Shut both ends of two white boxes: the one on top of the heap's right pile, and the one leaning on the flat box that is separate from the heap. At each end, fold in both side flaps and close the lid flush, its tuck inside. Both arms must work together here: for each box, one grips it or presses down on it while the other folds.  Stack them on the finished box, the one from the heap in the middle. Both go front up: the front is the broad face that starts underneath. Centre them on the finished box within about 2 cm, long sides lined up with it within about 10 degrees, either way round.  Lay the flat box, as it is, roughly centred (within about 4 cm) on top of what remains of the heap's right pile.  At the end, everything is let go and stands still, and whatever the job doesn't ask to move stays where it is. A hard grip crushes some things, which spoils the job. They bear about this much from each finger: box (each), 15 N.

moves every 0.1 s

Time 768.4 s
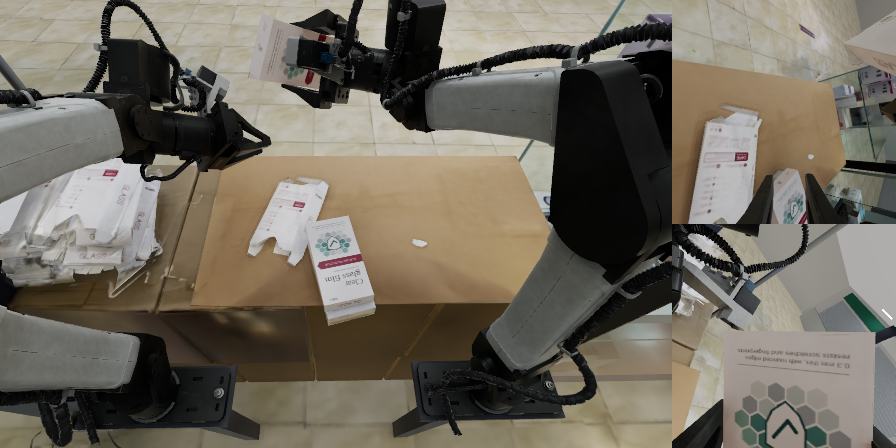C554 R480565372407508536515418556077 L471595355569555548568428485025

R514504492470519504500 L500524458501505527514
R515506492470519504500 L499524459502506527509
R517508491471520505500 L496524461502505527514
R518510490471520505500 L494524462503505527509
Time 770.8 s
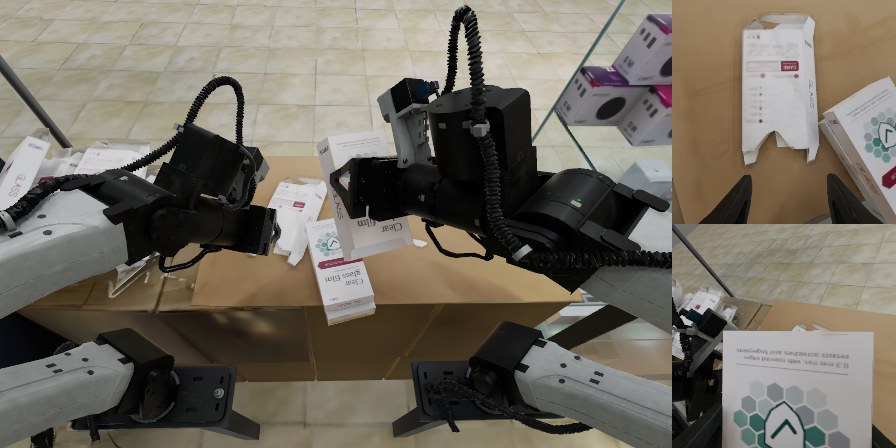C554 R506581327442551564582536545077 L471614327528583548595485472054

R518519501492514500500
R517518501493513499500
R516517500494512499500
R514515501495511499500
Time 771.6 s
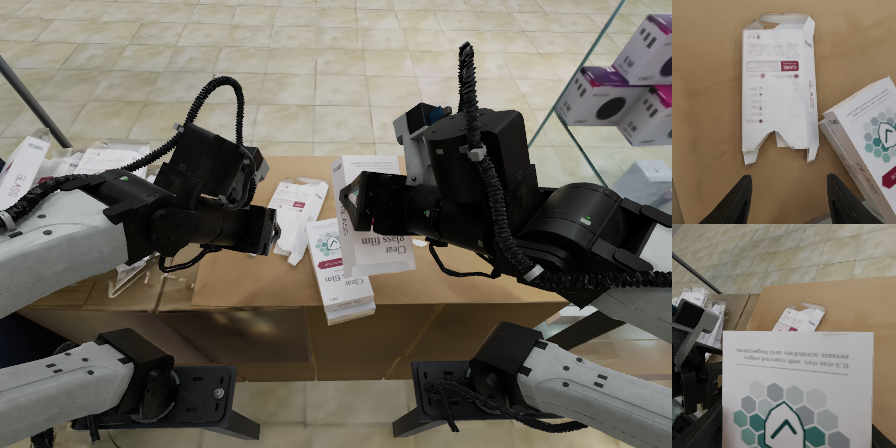C554 R510586323447557563584544531077 L471614327528583548595485472054

R512510505498508497500
R511509506499507497500
R510508507500506496500
R510507507501506496500
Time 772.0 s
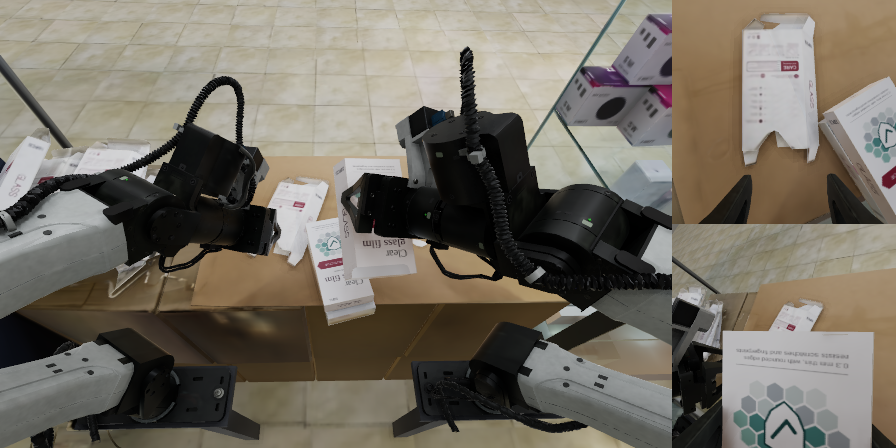C554 R510587323448558563584545528077 L471614327528583548595485472054

R510507507501506496500
R509506508501506497500
R508505507501505497500
R505504505501504498500
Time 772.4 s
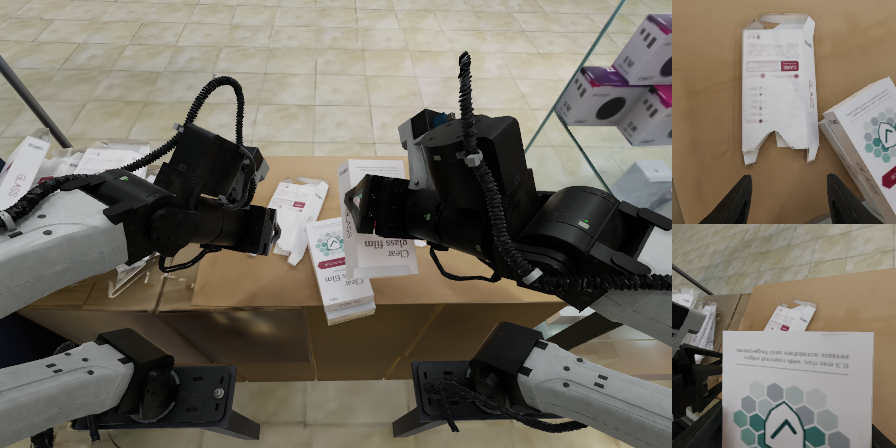C554 R512588324451559564586543526077 L471614327528583548595485472055

R503502503
R501501502
hold
hold
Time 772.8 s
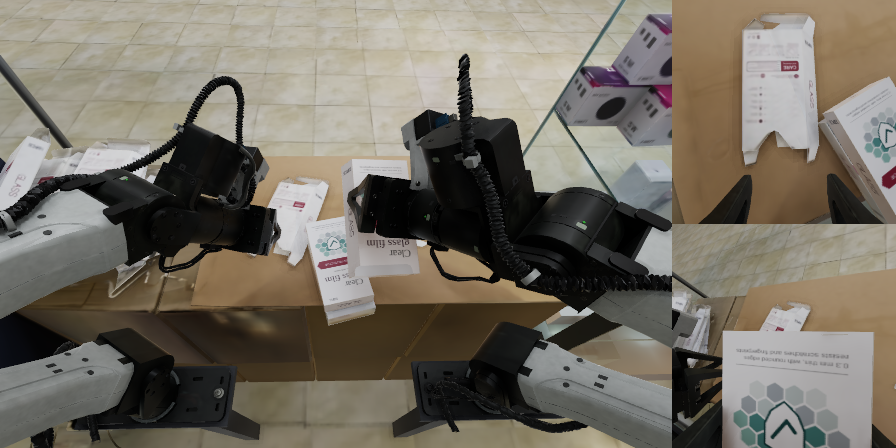C554 R513589324453559566587542524077 L471614327528583548595485472055

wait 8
L504507497497503502500
L507516494494504503500
L505526492490504506500
L503535491486503508500
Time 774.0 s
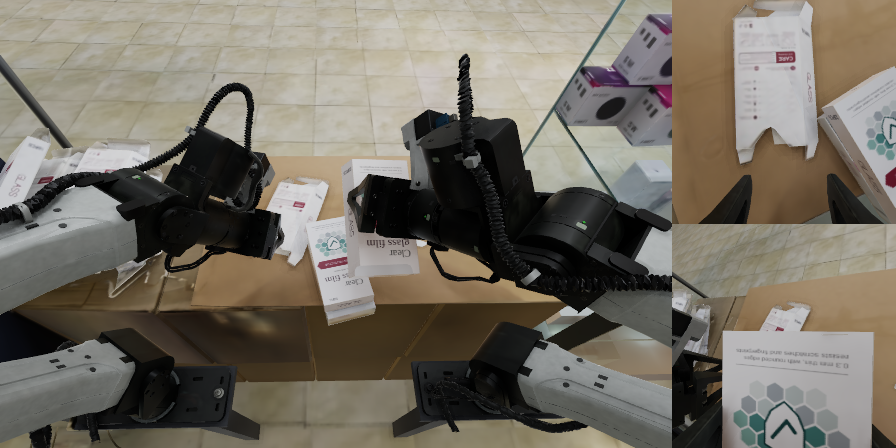C554 R513589324453559566587542524077 L472617326527586543594486470055

L499536491486502508500
L498532491487502507500
L499524492490502505500
L499521492491502505500
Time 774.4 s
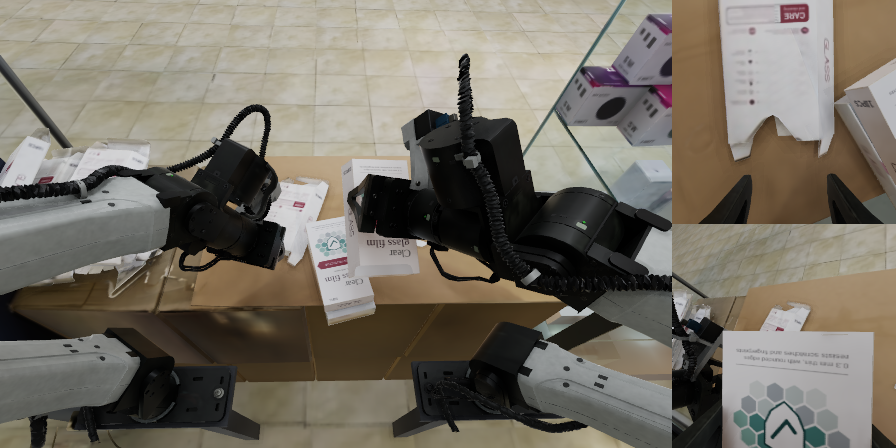C554 R513589324453559566587542524077 L471625324521592533595489471055

L499519492492502504500
L499518492493502504500
L500515493494502503500
L500515493494502503500
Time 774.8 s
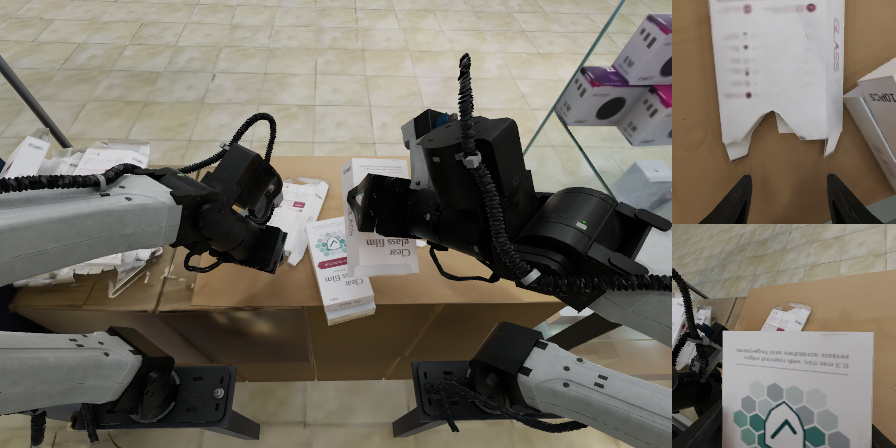C554 R513589324453559566587542524077 L471628323519594529595490471055

L499516492493502504500
L499515493494502503500
L499513493494502503500
L499512493495502503500
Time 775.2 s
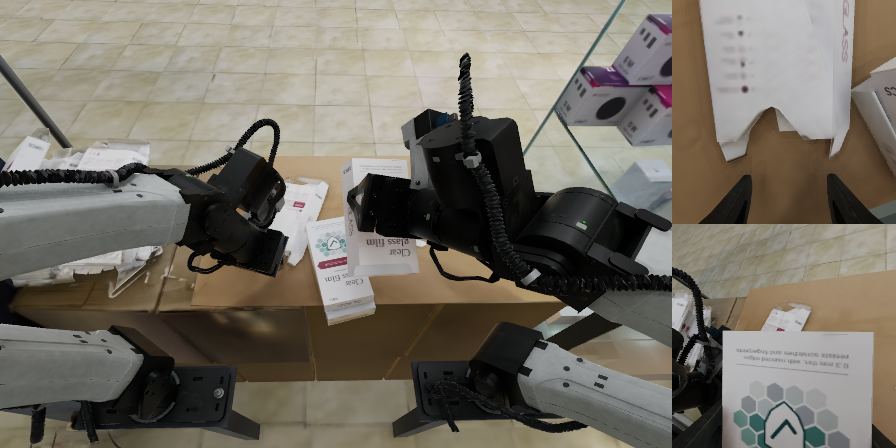C554 R513589324453559566587542524077 L471631322517595526595491471055

L499511494495502503500
L499510494496501502500
L499509495496501502500
L499508495496501502500
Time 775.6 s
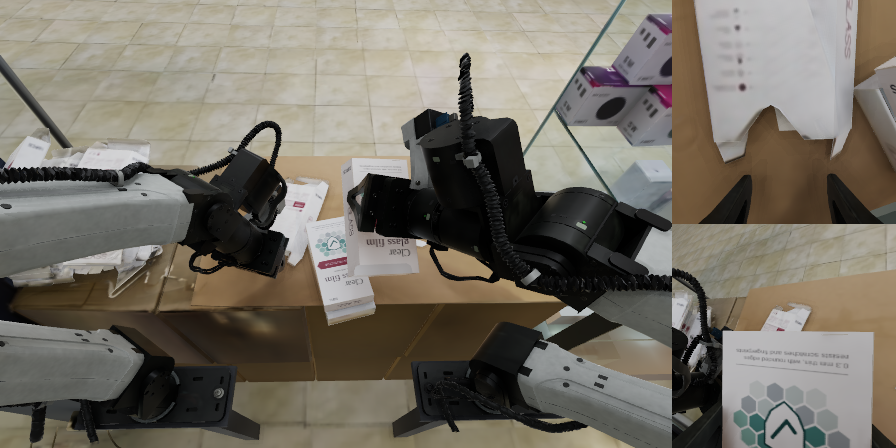C554 R513589324453559566587542524077 L471631322516596525595491471055

L500508495496501502500
L500508495496501502500
L499507495497501501500
L499504497
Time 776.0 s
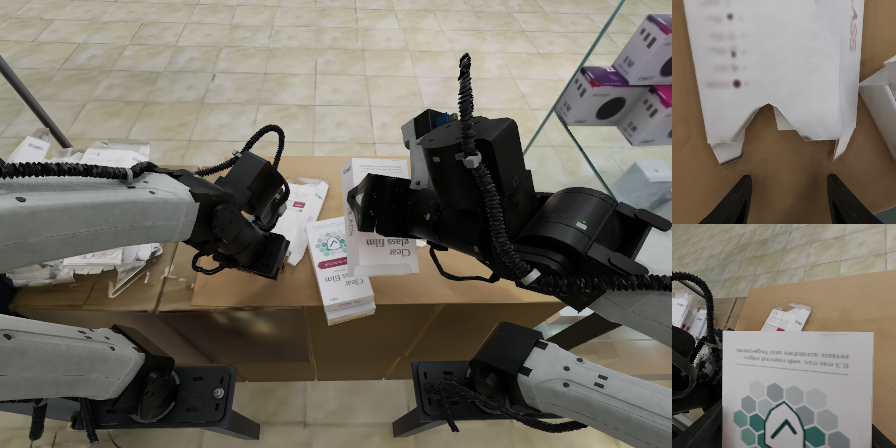C554 R513589324453559566587542524077 L471633321515596523595492470055

L499502497
L499502498
L499502498
L499502498
L499502498
L499502498
L499502498
L499502498
L499502498
L499502498
L500502501
L501502504
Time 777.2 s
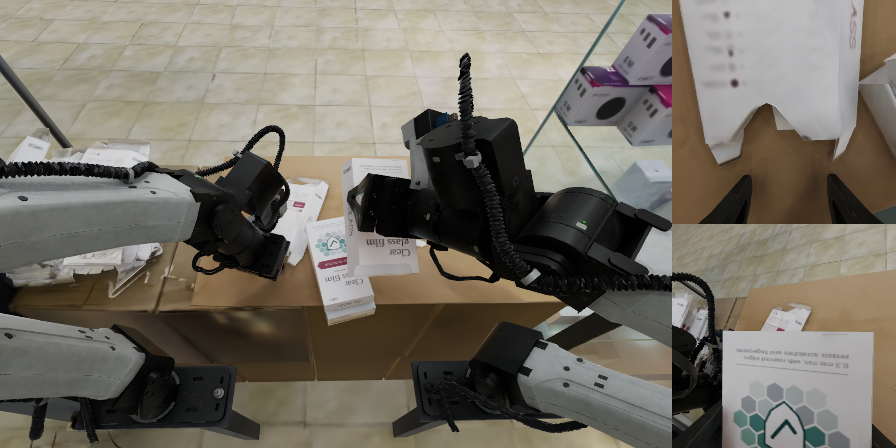C554 R513589324453559566587542524077 L471633321515597522595492470055

L502501508500499500500
L504498512
L505495517502497499500
L506493520503497498500
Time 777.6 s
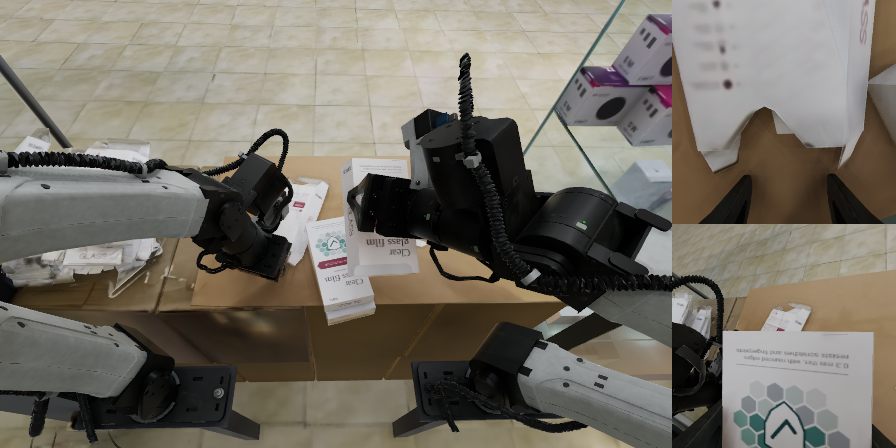C554 R513589324453559566587542524077 L471635321513597519595493470055

L506493521503497498500
L505493521504497498500
L505493523503497498500
L505493524503497498500
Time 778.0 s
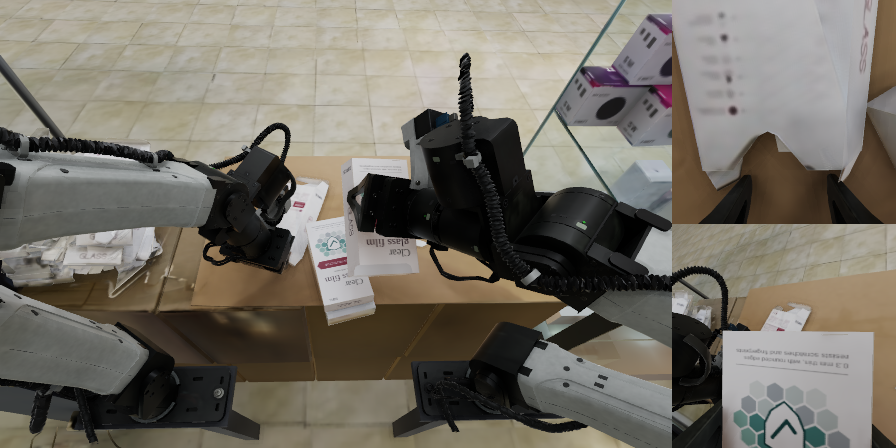C554 R513589324453559566587542524077 L472635325513597520596493471055

L505493527503498498500
L505494528503499498500
L505494529503499498500
L505494529504499498500
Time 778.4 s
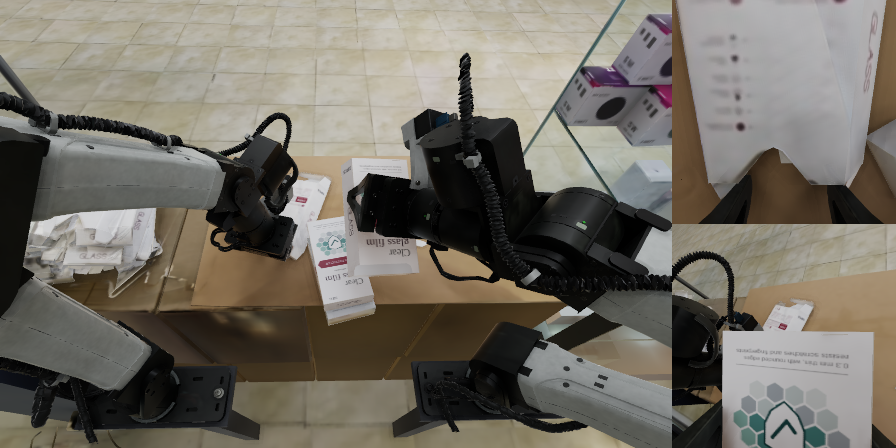C554 R513589324453559566587542524077 L473635331513597520596492472055

L506494528504498499500
L507494528503496499500
L508494529503495499500
L507494529503494499500
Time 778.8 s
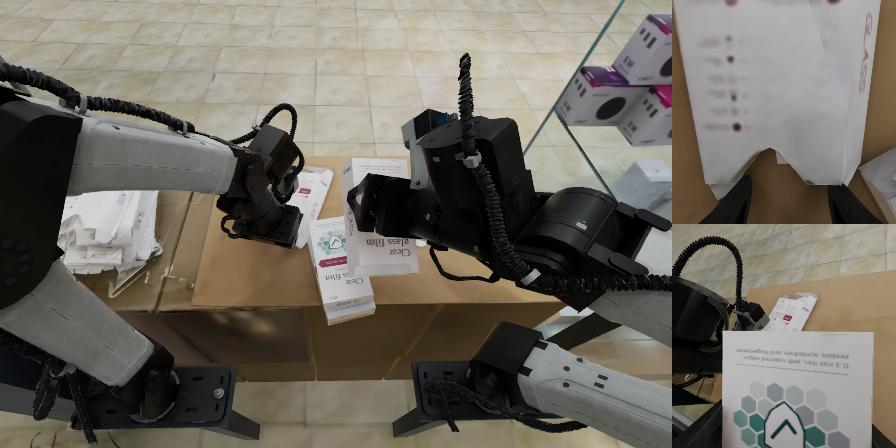C554 R513589324453559566587542524077 L475635336513597520596492472055

L506494528503492499500
L506494528503489499500
L507494529503488499500
L507494528503487499500
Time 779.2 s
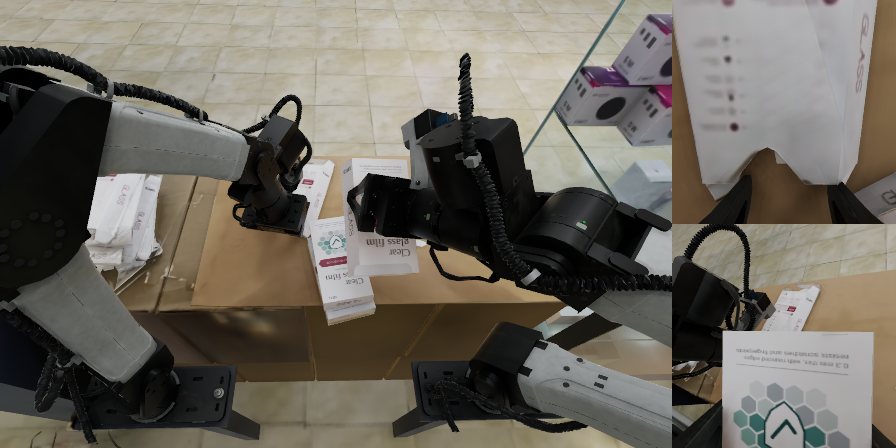C554 R513589324453559566587542524077 L478635343514597521597491478055

L506495528503487500500
L505495527503487501500
L505495527503487501500
L504495527502487502500
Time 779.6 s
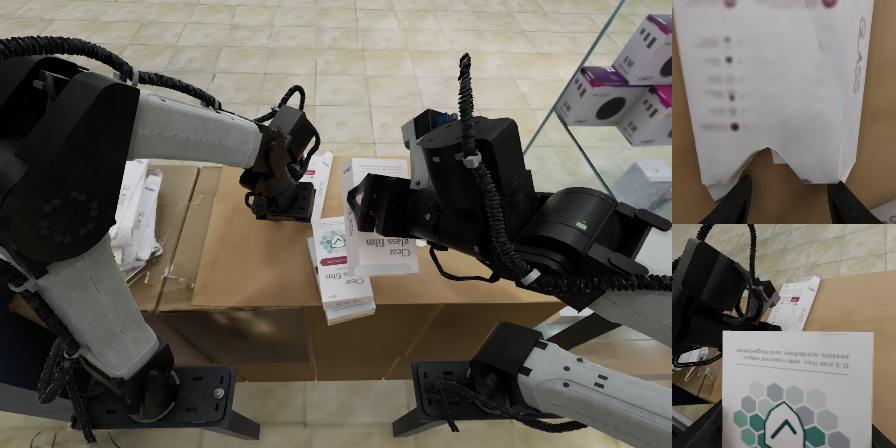C554 R513589324453559566587542524077 L481635349513596523599489487055

L503496526502487502500
L502496525502487503500
L501496523501487503500
L500496524501486503500
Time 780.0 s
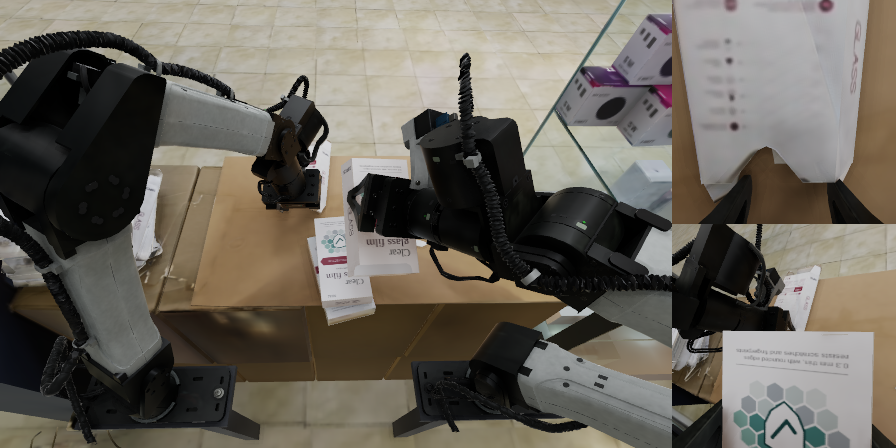C554 R513589324453559566587542524077 L484634357512596525599488495055

L499496523500486504500
L498497522500487504500
L496498519500488504500
L495498517500488504500
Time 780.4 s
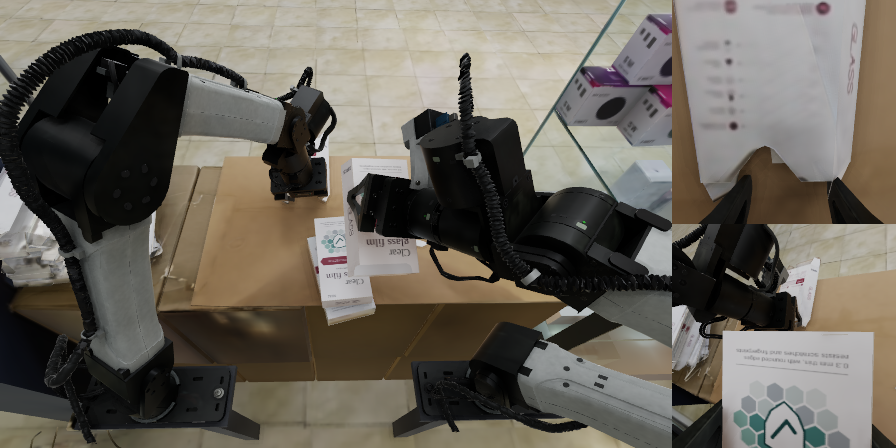C554 R513589324453559566587542524077 L486634362511596526599488503055

L494498513500490504500
L494497512500491504500
L493498509500493504500
L493498508500493504500
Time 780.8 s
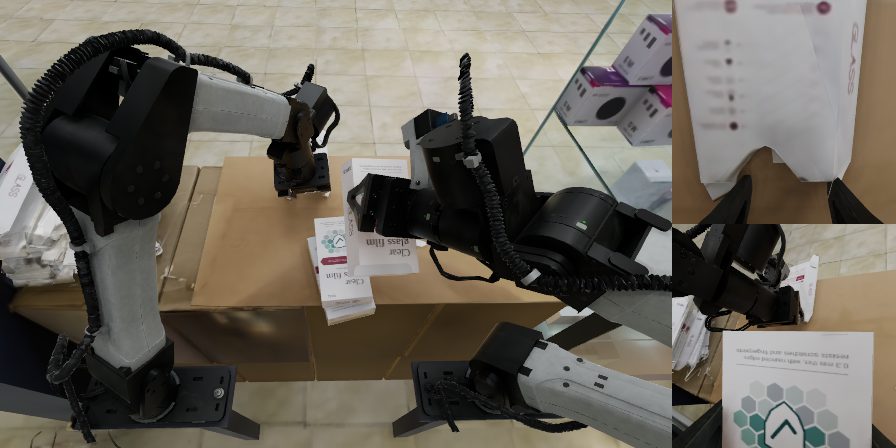C554 R513589324453559566587542524077 L487634365509596526599488508055

L493493501500494504500
L493488495500495504500
L494484491501495504500
L494479488501496504500
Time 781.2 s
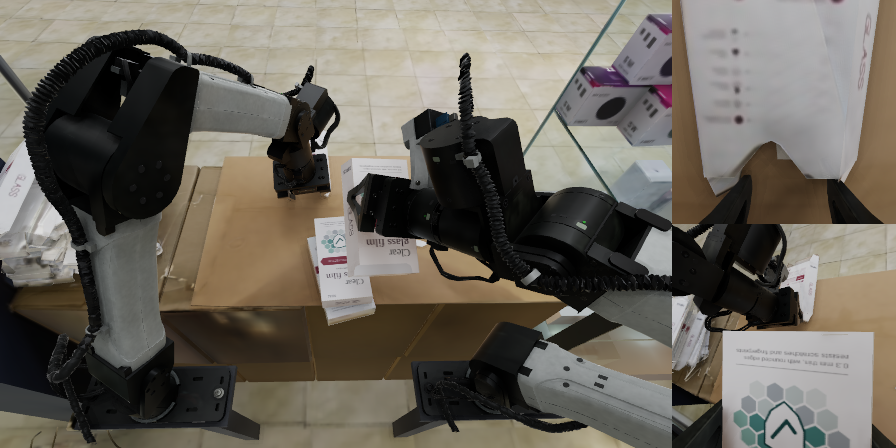C554 R513589324453559566587542524077 L486635364508597525599489510055

L487465492504496503500
L479453497505496503500
L473449501506496503500
R495500501499498499500 L467450504509496504500
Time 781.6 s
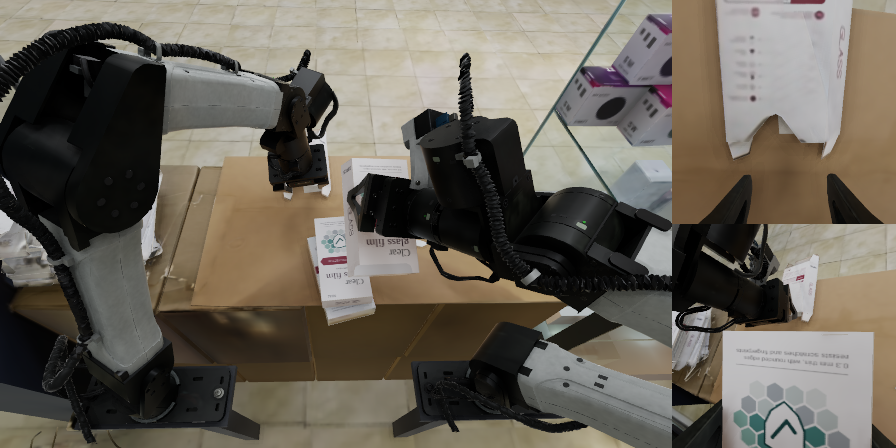C554 R513589324453559566587543524077 L484625362508596527599488510055

R489500502498497498500 L462451508512496505500
R486500503497497497500 L462452510514496505500
R482504503496496496500 L458456508516496506500
R482505502496495496500 L456462507517496507500
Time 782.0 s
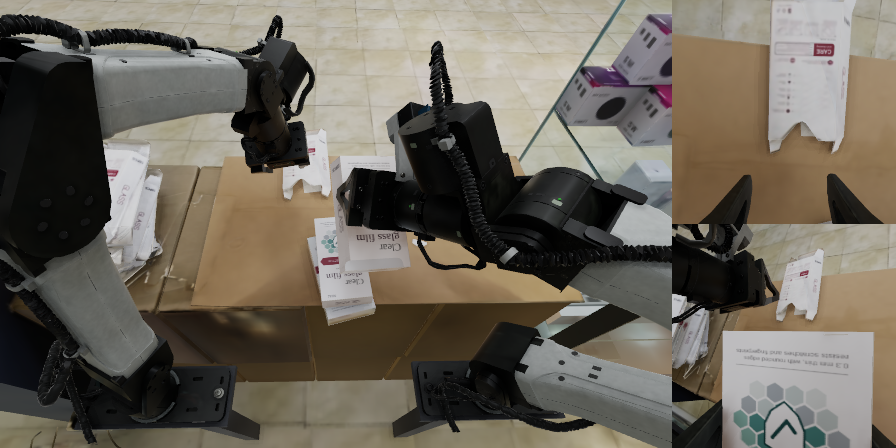C554 R508589326454563563588540525077 L475614364506592538599489512055

R484505501497496496500 L461468507517496507500
R484506500497496496500 L474473510515497505500
R482509500496495495500 L485478511512498504500
R483514500495496494500 L490483510509498503500
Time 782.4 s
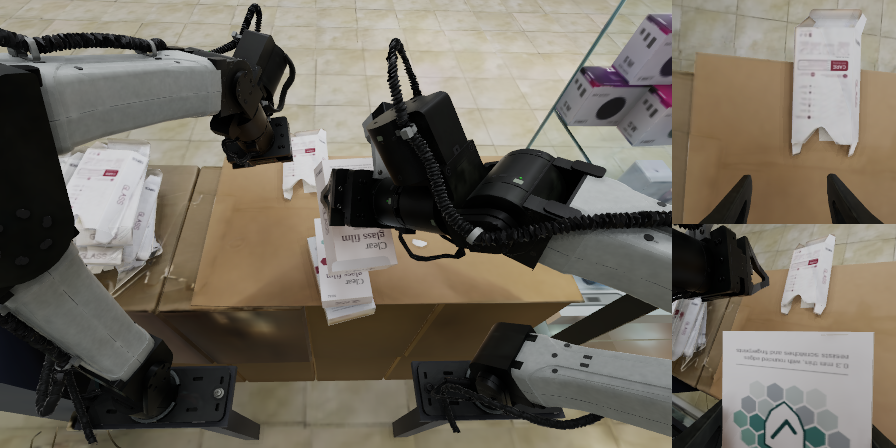C554 R503592327454568558589537527077 L469610365503589545599491511055

R486515500495497494500 L491485508507497502500
R489513499497497495500 L491486507507497502500
R493508499498498497500 L491486507507497502500
R496508499498498497500 L492487506506497502500
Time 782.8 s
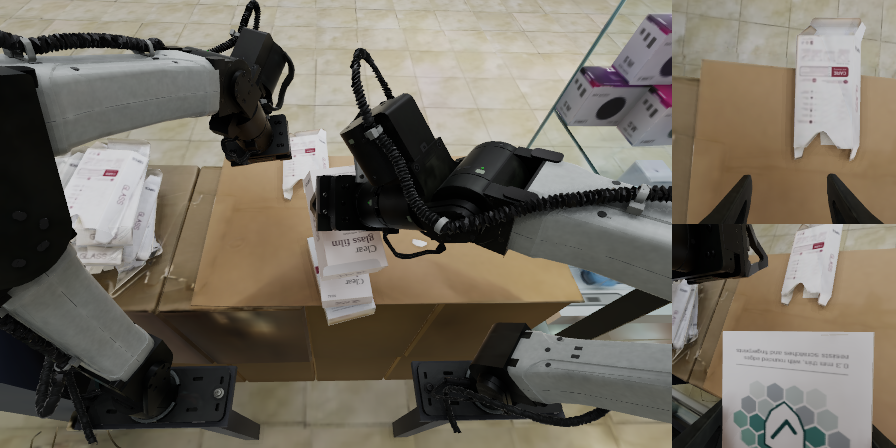C554 R500595327456572554590534528077 L468609366502588547599492512055

R496507499498499498500 L494490504504498501500
R496509499498498497500 L496495502
R496511498498498497500 L498498501
R495511498498498497500
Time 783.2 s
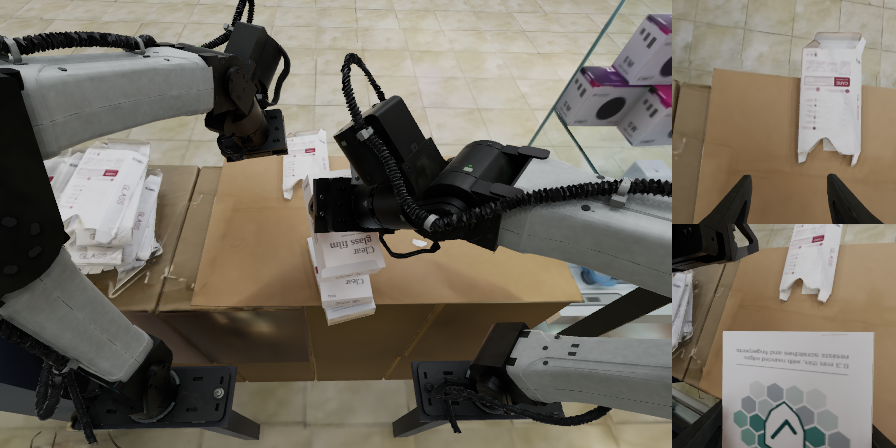C554 R499598327458574552591532528077 L467607367500587550599492513055

R496509498498498497500
R497507498
R498504498
R498502498
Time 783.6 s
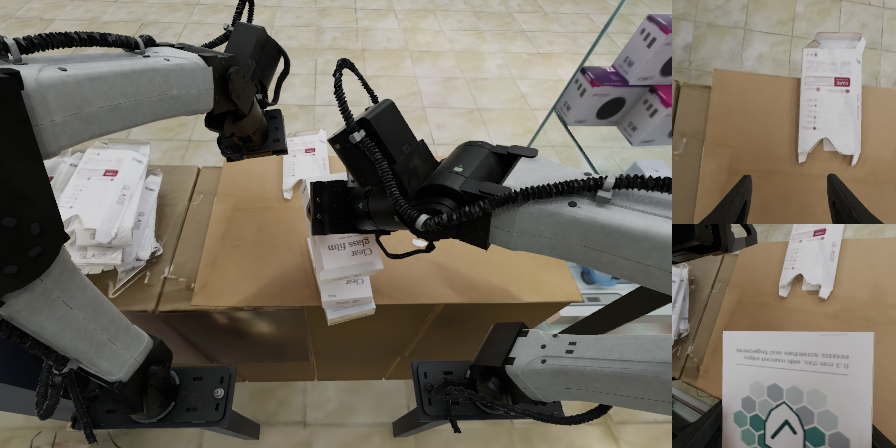C554 R498599327458576551591531528077 L467607367500587550599492513055

R499502498
R499503498
R500503498
R500502499
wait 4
R502509501498501497500
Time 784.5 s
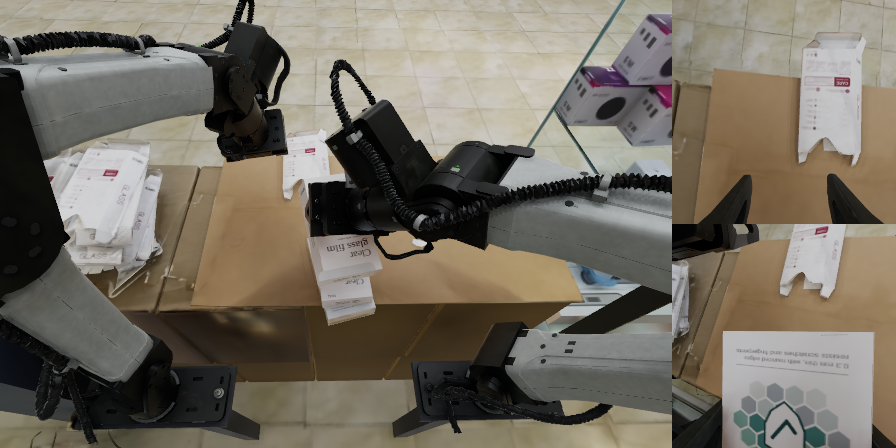C554 R498599326459576550591531528077 L467607367500587550599492513055

R502517502496501495500
R502525503494501492500
R503528502494501491500
R503526501494501492500
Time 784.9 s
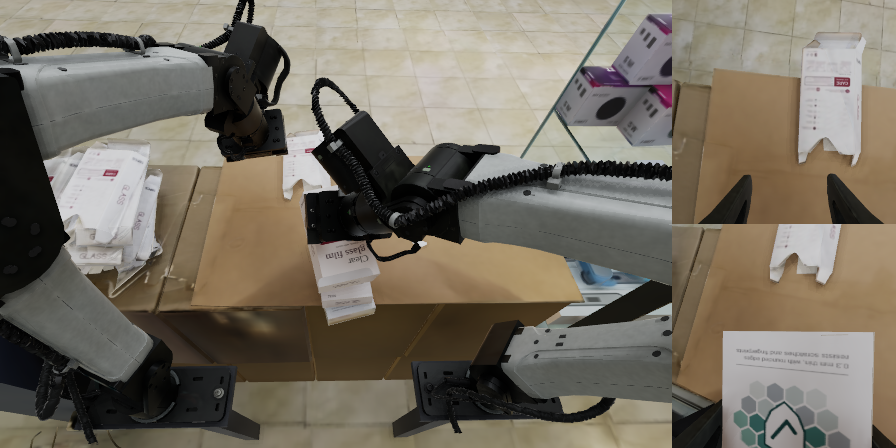C554 R498606327464581546593526527077 L467607367500587550599492513055

R503524500495501493500
R504520500496501494500
R504518500496501494500
R504515500497501495500
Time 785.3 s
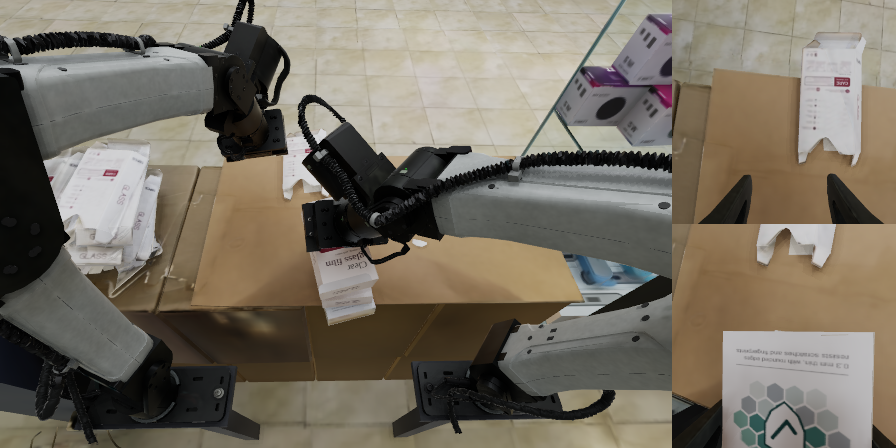C554 R498613326470586541595520525077 L467607367500587550599492513055

R504514500497501496500
R504510500498501497500
R504509500498501497500
R504509500498501497500
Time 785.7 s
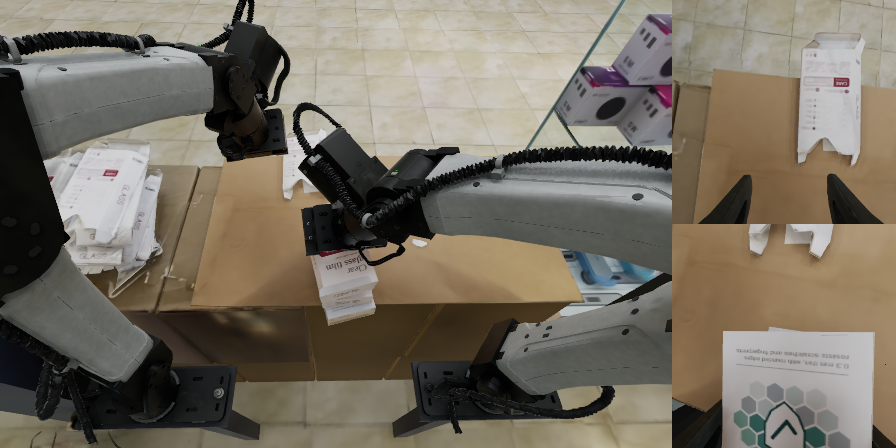C554 R498616326473588539595518525077 L467606367500587550599492513055

R504509500498501497500
R503506500
R503504500
R503503500500501499514
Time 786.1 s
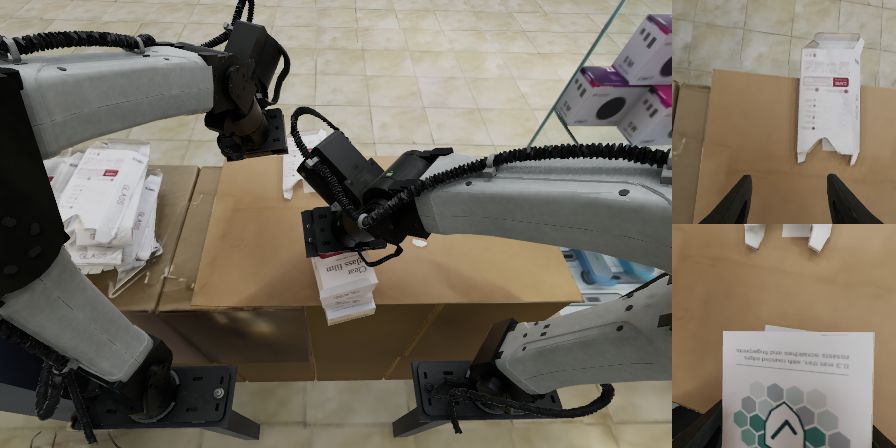C554 R498617326474589538595517525079 L467606367500587550599492513055

R503502500500501499509
R503502500500501499513
R503502500500501499506
R503500501500501500505
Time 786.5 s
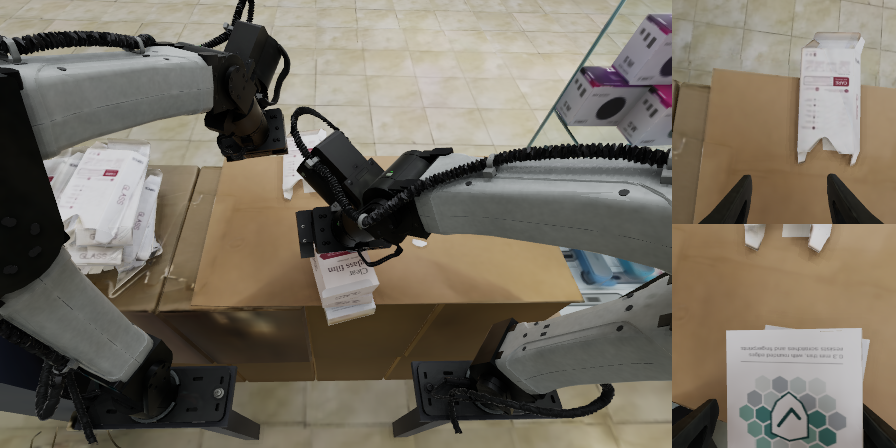C554 R498617326474589538595517525093 L467606367500587550599492513055

R503498501
R504490503503502503500
R503482504505502505500
R504469505508502509500
R506458507510503512500
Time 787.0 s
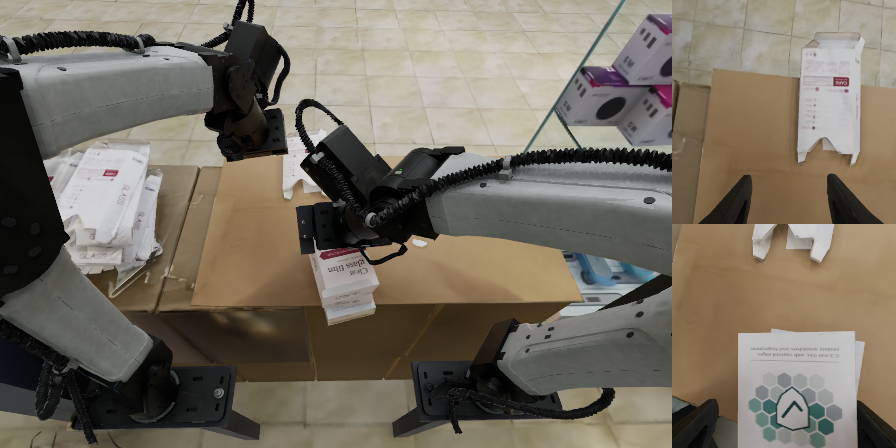C554 R498613327470586542594521525093 L467606367500587550599492513055

R506449514506504511500
R505445520501504509500
R499450530494504509496
R495461533489504510500
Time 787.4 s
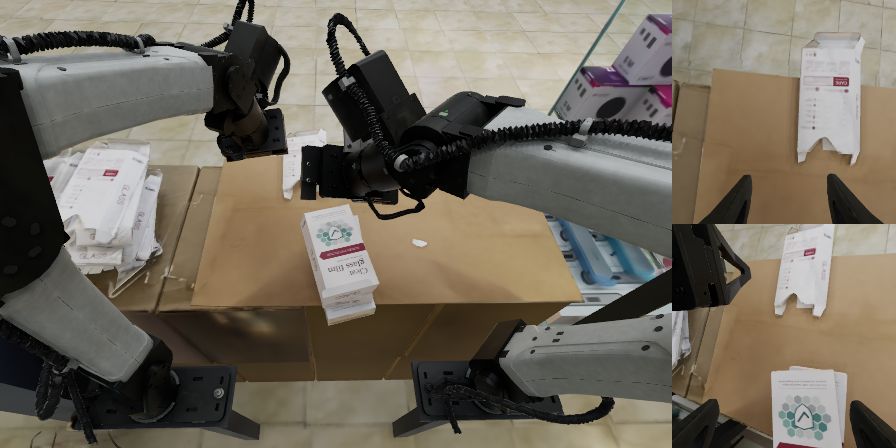C554 R498592338461577550592534520092 L467606367500587550599492513055

R495485532484502508495
R494498528483501508500
R494501521485500508500
R493500523487500510500
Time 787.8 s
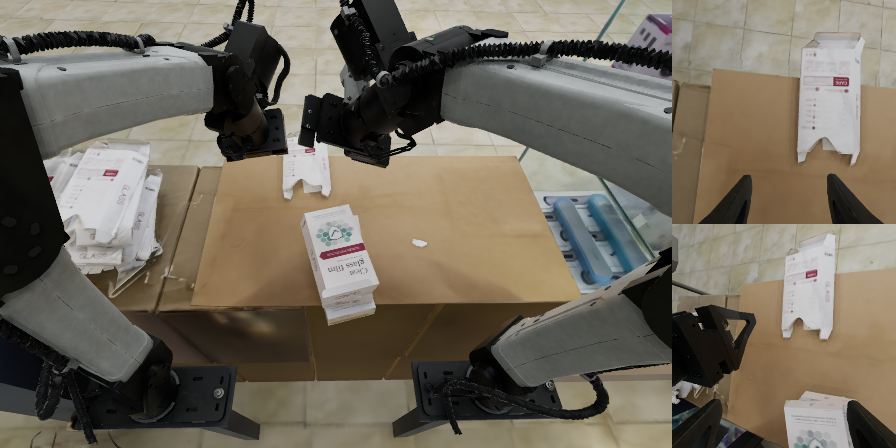C554 R496589351457579543590543511088 L467606367500587550599492513055

R493499527488501511500
R495500528488502511500
R496503530489502512495
R497505531489502512495
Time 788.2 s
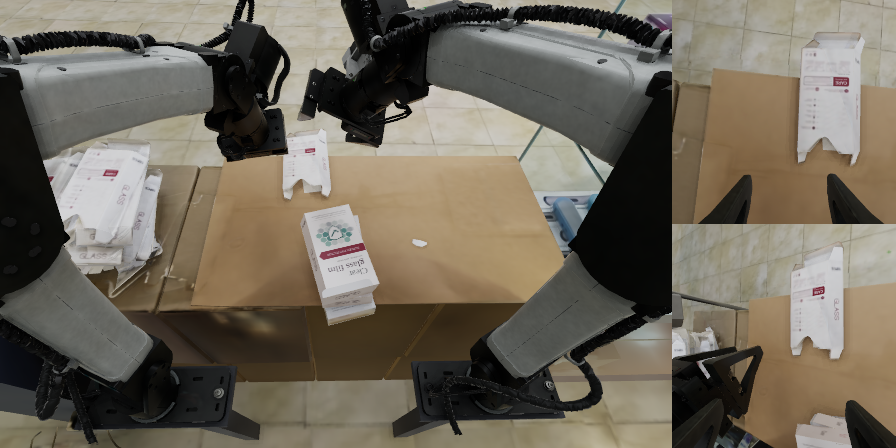C554 R494589363450577539585552505085 L467606367500587550599492513055

R497506529490502512495
R497507532491502513495
R498507533491502513500
R498505534493502513500
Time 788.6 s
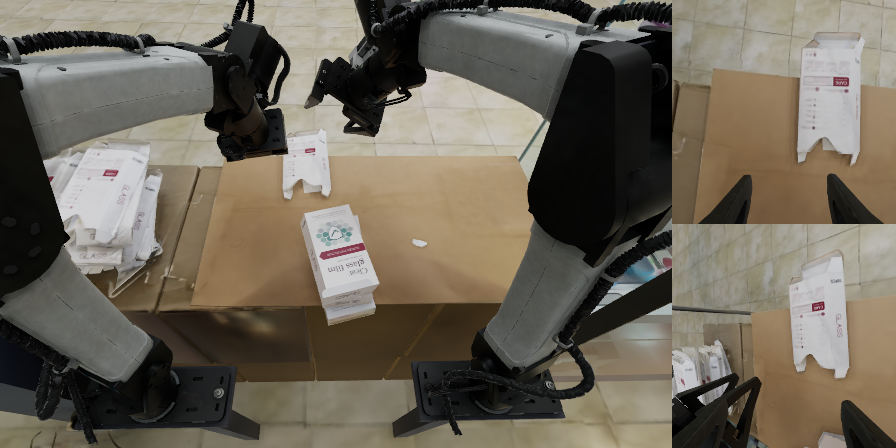C554 R495592375445576534580560497080 L467606367500587550599492513055

R500507536494502513500
R500510536495502514500
R500510535496501513500
R502513536496502513495
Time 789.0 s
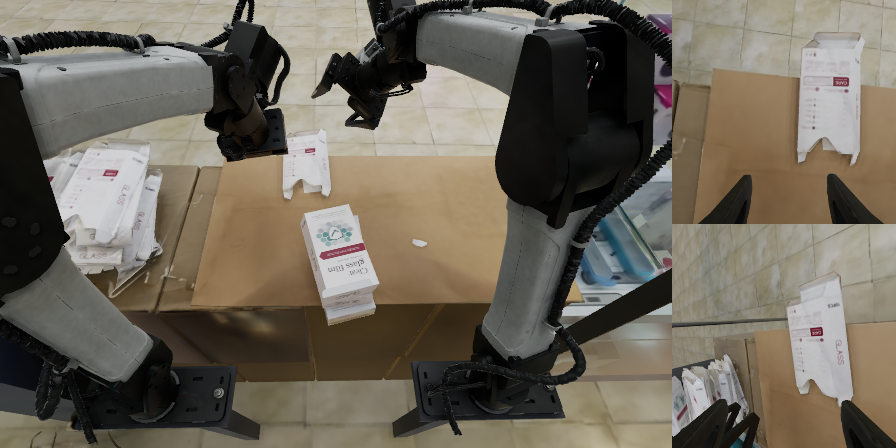C554 R497597386439572533574566491079 L467606367500587550599492513055

R502514536497501513495
R502513533497501513500
R503517533497501513500
R504519533497501513500
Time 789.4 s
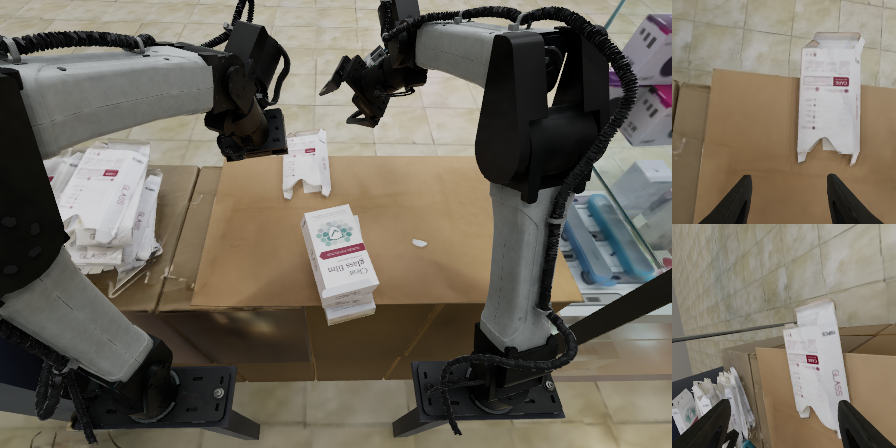C554 R499603397434568532568572487076 L467606367500587550599492513055

R503519530498501512500
R503523529498501511495
R502525526498501510495
R500524525499500510495
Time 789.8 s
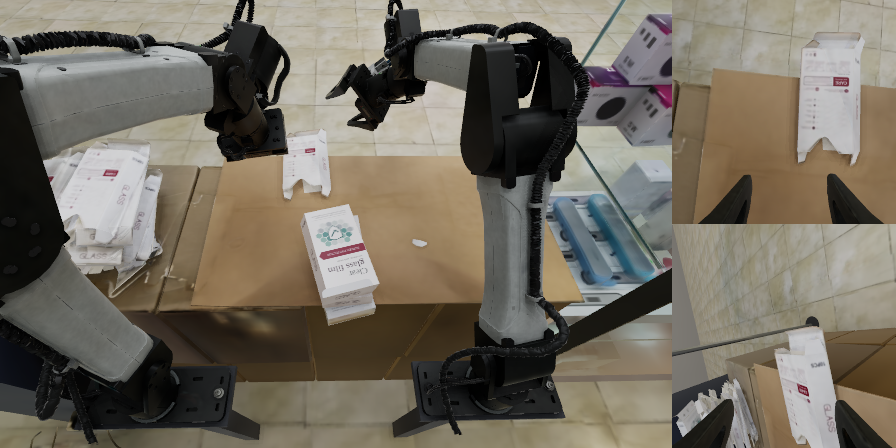C554 R501612406430564532562576483071 L467606367500587550599492513055

R500516517499500508500
R498514513499500507500
R497510511500499506500
R496511511500499506500
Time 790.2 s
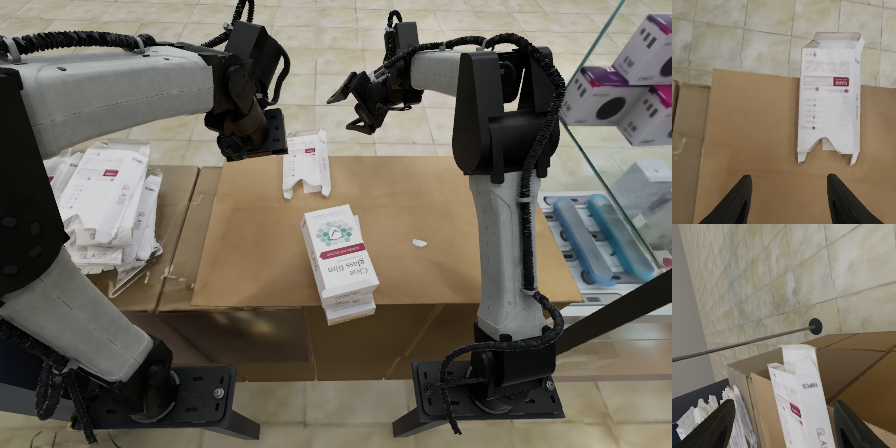C554 R501617410429562533560578483070 L467606367500587550599492513055

R497514508499499505500
R498514506498500505500
R498511506499500504500
R498509506499500504500
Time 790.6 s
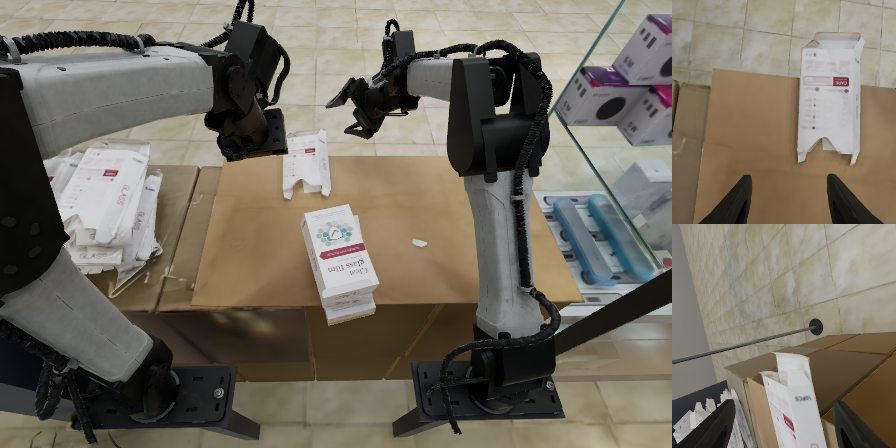C554 R500621412428561532559579482070 L467606367500587550599492513055

R498508506500499504500
R498509506499499504500
R498509504499499504500
R499507503499499504500
